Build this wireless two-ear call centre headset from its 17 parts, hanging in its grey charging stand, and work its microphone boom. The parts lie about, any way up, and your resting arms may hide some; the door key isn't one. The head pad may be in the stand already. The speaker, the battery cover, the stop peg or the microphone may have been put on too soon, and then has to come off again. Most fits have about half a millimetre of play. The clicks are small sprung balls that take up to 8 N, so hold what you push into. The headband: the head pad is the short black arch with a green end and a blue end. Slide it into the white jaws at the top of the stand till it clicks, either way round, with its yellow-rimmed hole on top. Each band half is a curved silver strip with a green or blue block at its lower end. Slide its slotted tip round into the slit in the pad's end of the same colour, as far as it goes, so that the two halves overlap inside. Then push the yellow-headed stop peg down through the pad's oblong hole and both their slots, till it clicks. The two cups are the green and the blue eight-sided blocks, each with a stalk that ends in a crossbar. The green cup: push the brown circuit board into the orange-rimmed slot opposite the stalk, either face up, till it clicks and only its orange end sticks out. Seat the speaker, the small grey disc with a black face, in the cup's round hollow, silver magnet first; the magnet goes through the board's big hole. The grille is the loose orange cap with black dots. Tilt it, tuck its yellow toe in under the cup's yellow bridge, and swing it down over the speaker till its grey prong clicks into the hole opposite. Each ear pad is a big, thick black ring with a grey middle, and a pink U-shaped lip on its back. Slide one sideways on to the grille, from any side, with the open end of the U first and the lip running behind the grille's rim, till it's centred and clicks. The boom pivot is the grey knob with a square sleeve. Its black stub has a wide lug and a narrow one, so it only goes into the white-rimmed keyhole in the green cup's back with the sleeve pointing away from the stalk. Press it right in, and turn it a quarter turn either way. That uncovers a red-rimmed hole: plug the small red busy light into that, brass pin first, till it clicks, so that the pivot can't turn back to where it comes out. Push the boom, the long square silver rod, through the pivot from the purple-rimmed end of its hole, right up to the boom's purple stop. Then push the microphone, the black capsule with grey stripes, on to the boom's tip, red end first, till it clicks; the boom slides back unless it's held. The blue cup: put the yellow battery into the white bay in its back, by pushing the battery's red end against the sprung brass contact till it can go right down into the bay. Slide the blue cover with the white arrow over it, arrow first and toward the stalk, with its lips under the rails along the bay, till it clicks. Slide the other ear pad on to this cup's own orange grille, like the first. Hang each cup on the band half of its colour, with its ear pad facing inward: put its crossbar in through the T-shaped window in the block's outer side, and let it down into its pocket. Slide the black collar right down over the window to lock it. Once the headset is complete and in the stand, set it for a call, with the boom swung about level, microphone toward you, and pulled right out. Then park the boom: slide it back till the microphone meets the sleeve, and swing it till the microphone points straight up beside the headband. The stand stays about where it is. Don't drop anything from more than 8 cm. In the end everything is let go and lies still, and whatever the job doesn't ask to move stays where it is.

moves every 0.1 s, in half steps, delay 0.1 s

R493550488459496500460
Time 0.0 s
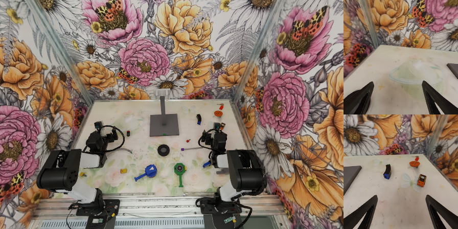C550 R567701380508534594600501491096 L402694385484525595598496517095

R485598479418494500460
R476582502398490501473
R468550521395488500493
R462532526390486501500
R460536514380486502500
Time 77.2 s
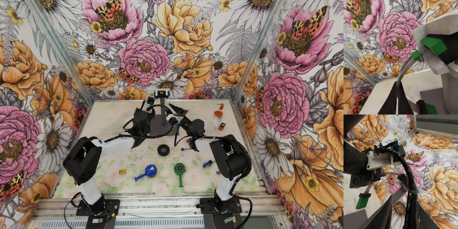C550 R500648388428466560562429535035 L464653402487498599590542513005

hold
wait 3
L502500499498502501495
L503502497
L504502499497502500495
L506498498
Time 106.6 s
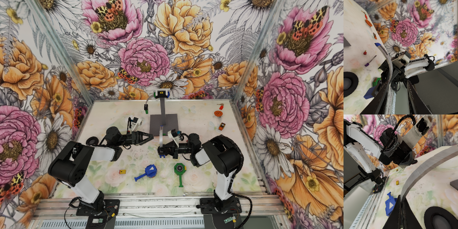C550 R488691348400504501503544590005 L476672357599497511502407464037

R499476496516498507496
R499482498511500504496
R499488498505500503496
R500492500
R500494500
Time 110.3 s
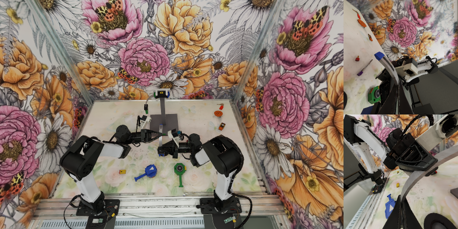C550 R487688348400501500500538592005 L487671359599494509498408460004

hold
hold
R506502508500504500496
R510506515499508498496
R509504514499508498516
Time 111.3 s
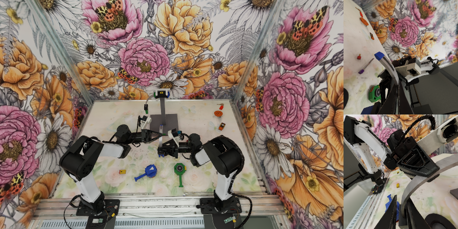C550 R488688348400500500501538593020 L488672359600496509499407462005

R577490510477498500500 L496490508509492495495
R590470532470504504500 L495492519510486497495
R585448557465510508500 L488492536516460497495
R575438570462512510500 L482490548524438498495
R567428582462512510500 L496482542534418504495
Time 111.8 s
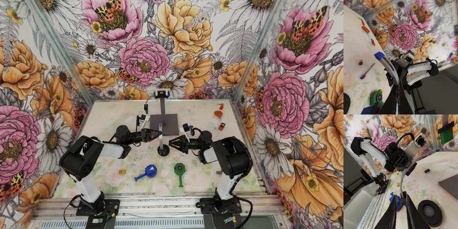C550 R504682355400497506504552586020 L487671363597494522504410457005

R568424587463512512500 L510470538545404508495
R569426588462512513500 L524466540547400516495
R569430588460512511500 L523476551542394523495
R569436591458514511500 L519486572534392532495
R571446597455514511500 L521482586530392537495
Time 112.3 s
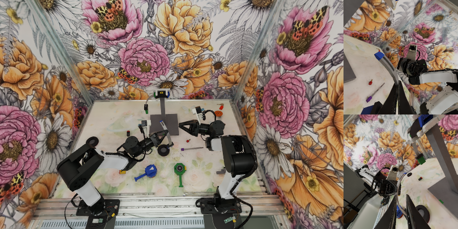C550 R517663372402491516507563577020 L497665363576489564536425444005

R571454600455514511500 L527488604524394545495
R572458604456514512500 L531506611514396553495
R564466592462512510500 L534516622504400559495
R558472581466512509500 L535518623498404561495
R546484566474510509500 L536512628491414556495
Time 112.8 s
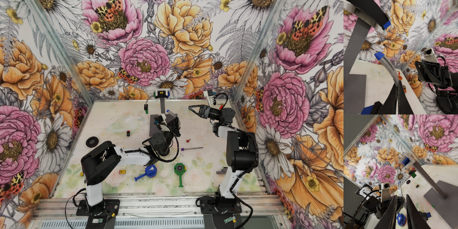C550 R529649387404489526510573567020 L512657382531488594577444468005

R538492557479508506500 L541510627487424551495
R527508543483506504500 L529502613491440533495
R521518532485504504500 L521496599494454521495
R515522524487504503500 L484518567494472518495
R513522523488504502500 L457534542491484518495
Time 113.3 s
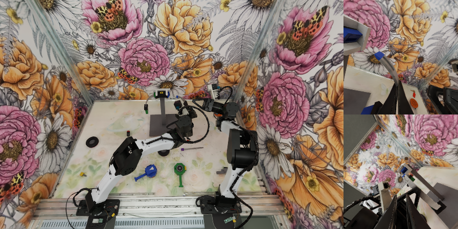C550 R532646392405488528509577564020 L520650402497489599588452497005

R513518523491504502500 L459544523489492519495
R515518521491504502500 L474524513494496512495
R512516518494504502500 L488488504
R507512512494502502500 L491480502
R502504506 L493480501
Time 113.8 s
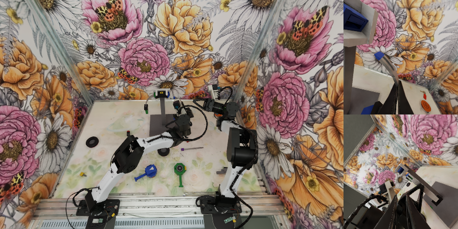C550 R533648394405489530510579561020 L517657404494492600591458502004

L491480502
L493482501
L494484502
L495492504
L498502504
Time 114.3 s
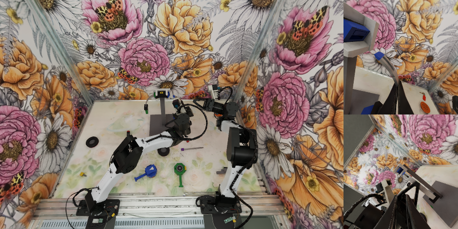C550 R533648394405489530509580560020 L516654404494491599591458502004

L503508503
L504506502
L506506501
L504506499
L503506500
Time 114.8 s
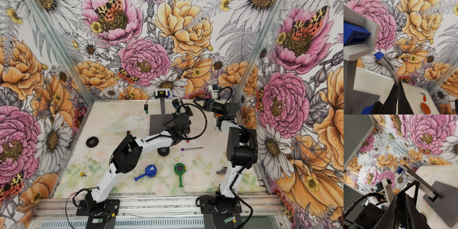C550 R533648394405489530509579560020 L515654404494491599591458502004

L503506500
L503504500
L503504500
L503504500
L502504499
hold
L503504500
L501504502
L502504499
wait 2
L496500498499500498495
L490498498
L486498496497500497495
L481490495
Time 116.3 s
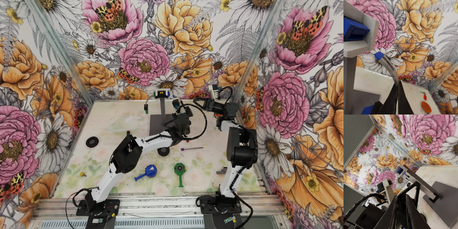C550 R533648394405488530509579560020 L516657404494493600592460502004

L478474495499500493495
L473464496501500492495
L477464498502500490495
L482472499502498493495
L487480500
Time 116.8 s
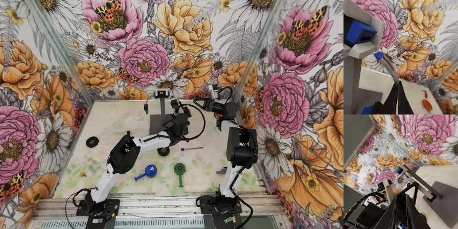C550 R533648394405488530509579560020 L513655403495494600591459503004

L490486500
L490486500
L490484500
L490484500
L490486500
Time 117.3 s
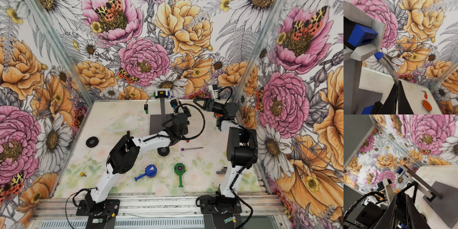C550 R533648394405488530509579560020 L513654404494494600591459503004

L493490501
L497498500
hold
L500504500
L500504500
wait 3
L497500500501498502495
L496498501503496500495
L493498501
L493496501
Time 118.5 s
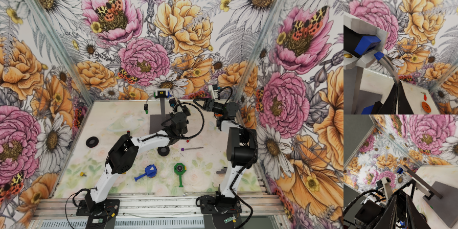C550 R533648394405488530509579560020 L512653404494493600590457503004

L493498501
L491496502
L490494500
L490492500
L490488500
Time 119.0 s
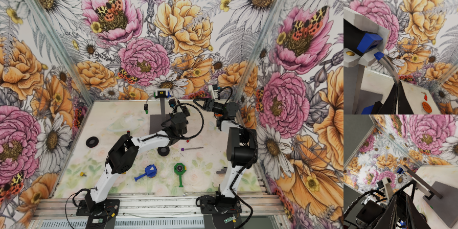C550 R533648394405488530509579560020 L511654404494493600591458503004

L490486500
L487486500
L484486500
L483486501502498493495
L484484503502498490495
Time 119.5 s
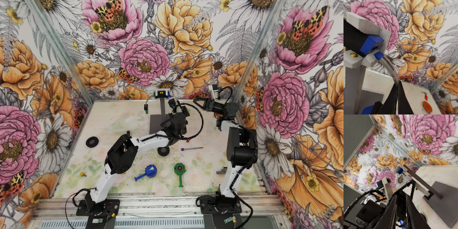C550 R533648394405488530509579560020 L510653403494493600591458503004

L487482503503498487495
L488484502502498490495
L488484502502498490495
L488484502502498493495
L488486502502496493495
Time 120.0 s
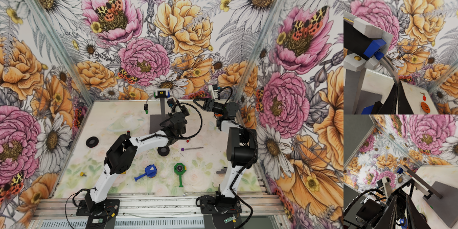C550 R533648394405488530509579560020 L510652403494493600589455502004

L487486503502496496495
L487486503502496496495
L487486503502496496495
L487486503502496496495
L488486502502496496495
L488486502502496496495
L488486502502496496495
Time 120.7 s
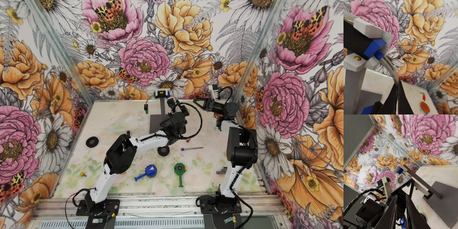C550 R533648394405488530509579560020 L510652403494493600589455502004

L488486502503496495495
L488486502503496495495
L525514490499508508495
L562542478495518522495
L559538483496516521495
L555536489497512518495
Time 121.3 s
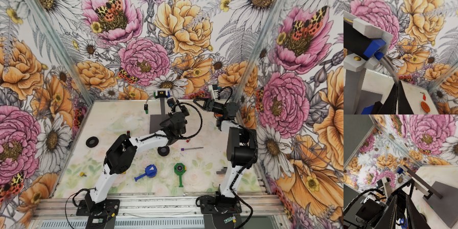C550 R533648394405488530509579560020 L510652403494494600590457502004

L543532493499510514495
L540528496499508511495
L537534495497508513495
L537530495498508510495
L536528497498508510495
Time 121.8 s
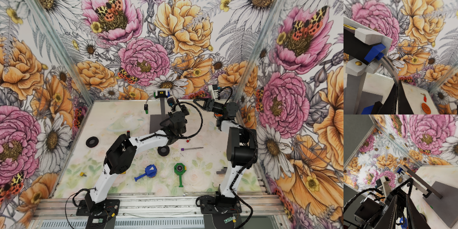C550 R533648394405488530509579560020 L510651403493493599590456503004

L534526498499508508495
L532524498499508508495
L530522499499506508495
L524518501499506506495
L520514502501504504495
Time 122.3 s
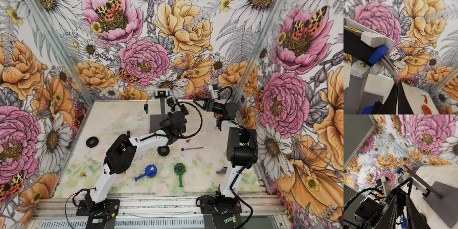C550 R533648394405488530509579560020 L508650404490492599589455506004

L524516501499506506495
L530518499499508508495
L532520498499508508495
L532520498499508508495
L532520498499508508495
L532520498499508508495
L530518499499508508495
L530518499499508508495
L527518499498508507495
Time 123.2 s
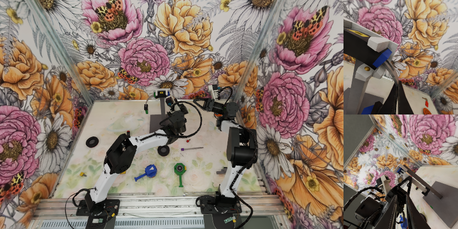C550 R533648394405488530509579560020 L507650404488492599589455507004

L526518500498508507495
L521518501496510508495
L521518501496510508495
L518518501496510508495
L518518501496508508495
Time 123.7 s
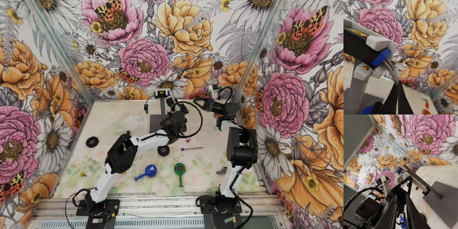C550 R533648394405488530509579560020 L508650404488491599589455507004

L514514501497506505495
L507512502498504504495
L493508501
L486504499497492497495
L486504499499492496495
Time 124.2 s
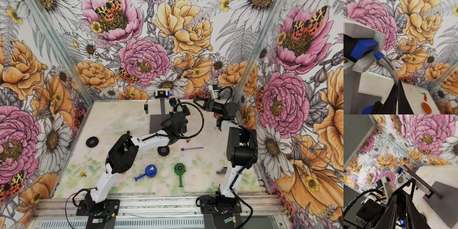C550 R533648394405488530509579560020 L512652404495492600591459501004

L484502500499492496495
L486502499499492496495
L489502499499494496495
L492500499
L494500499
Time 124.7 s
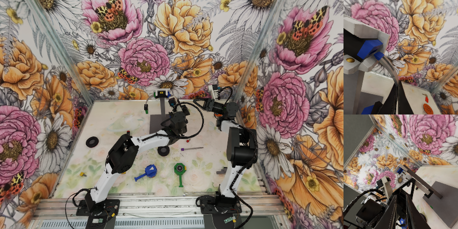C550 R533648394405488530509579560020 L510652404492492599591458504004

hold
hold
hold
hold
hold
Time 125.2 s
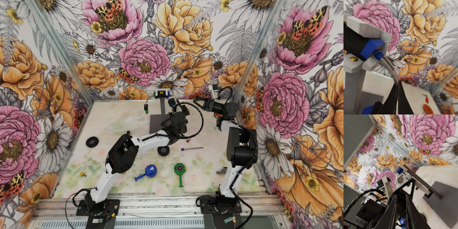C550 R533648394405488530509579560020 L510653404492493599591458505004

L502496499
hold
L499496498
L499494498503498500495
L500494497
L502494499
L502494499
L502494499502496499495
L504494499
L506492498
L506492501
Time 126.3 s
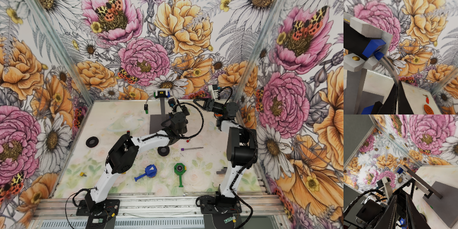C550 R533648394405488530509579560020 L510652404490492599590457506004

L504496502
L504498505
L504498505
L504500505
L503504503
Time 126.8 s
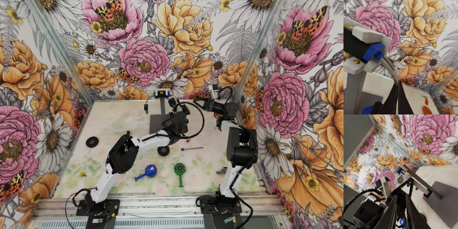C550 R533648394405488530509579560020 L510651404490492599590457506004

L501504502
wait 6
L497498500
L496498501
L494498499
L494496499502502499495
L493496498
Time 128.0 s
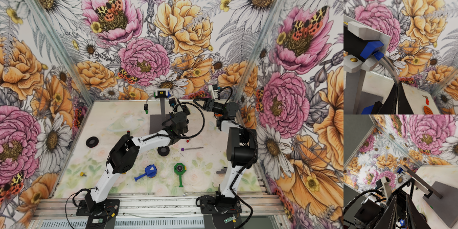C550 R533648394405488530509579560020 L511652404490492599590457506004

L495496497502502496495
L493498495
L492498496501502494495
L492498496501502494495
L489492496499502493495
